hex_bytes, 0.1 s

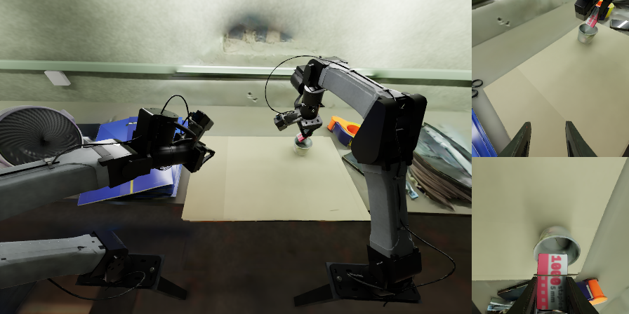R 256 451 528, 14 98 11, -8 -10 99, 31. L -87 392 376, 55 56 63, 73 5 -68, 39. Camera 582, 0 75 67, 100 0 0

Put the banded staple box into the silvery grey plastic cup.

7E081480D7ED7D6808C61800800800800800800921
